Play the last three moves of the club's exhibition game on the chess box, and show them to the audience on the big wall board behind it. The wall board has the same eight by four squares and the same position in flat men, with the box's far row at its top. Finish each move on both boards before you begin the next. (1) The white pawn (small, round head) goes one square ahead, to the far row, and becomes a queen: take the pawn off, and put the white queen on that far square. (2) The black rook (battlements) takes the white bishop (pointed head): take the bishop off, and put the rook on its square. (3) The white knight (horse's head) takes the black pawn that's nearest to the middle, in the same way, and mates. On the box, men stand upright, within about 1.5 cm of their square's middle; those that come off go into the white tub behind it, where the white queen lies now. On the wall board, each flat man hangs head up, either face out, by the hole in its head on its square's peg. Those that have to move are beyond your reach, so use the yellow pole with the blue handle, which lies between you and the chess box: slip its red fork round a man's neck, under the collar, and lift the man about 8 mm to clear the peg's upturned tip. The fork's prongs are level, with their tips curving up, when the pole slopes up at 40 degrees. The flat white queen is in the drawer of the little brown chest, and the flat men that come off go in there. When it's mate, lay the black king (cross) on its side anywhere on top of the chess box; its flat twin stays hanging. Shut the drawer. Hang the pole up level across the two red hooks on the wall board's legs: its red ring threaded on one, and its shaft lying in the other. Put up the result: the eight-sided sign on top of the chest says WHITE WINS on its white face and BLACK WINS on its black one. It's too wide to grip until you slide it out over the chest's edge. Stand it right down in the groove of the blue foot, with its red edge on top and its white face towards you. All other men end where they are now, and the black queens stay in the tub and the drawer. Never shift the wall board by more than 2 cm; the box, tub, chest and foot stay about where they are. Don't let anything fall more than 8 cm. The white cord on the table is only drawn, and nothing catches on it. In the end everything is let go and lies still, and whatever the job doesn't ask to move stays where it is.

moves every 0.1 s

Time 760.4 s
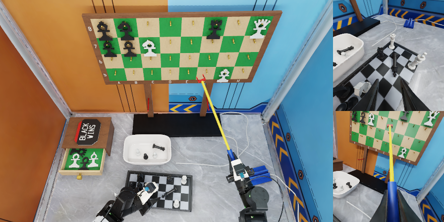C556 R562709342474492596592468522018 L486760317570551550558500418045

R477491520512491482490 L458471511505485496500
R477491520512491483490 L458474510504485496500
R477490520513491483490 L457476508503485496500
R476490520514491483490 L456477506503486496500
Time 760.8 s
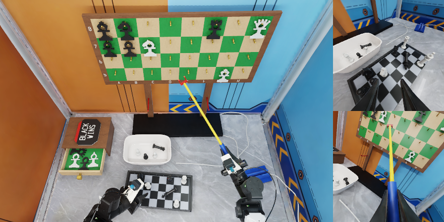C556 R556712350465492593584453527018 L472754319562549561570500429045

R477491519514491483490 L459479505503487496500
R477492519513491483490 L459482505503487496500
R477493519513490484490 L460485504503488496500
R477494519513490484490 L460487504504488496500
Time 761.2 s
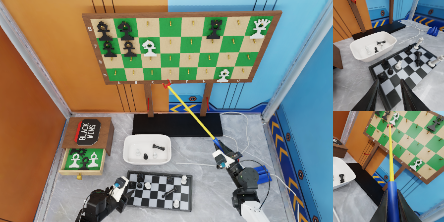C556 R551713357456491589573438530018 L457751321552548571581499441045

R474498522514489482490 L462487504504489497500
R471501526515489480490 L464487504505490497500
R469503528517488480490 L462488505506490497500
R469504528517488480490 L460490505507489498500
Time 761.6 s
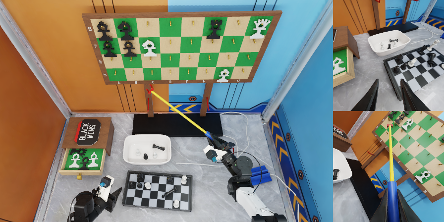C556 R544716367445490583558424529018 L443752322540548578590497456045

R476502518514490485490 L472490504507493499500
R478500515513491486490 L474489506508494499500
R479499514513491487490 L470489508509493500500
R477501518513491487490 L461490510510490500500
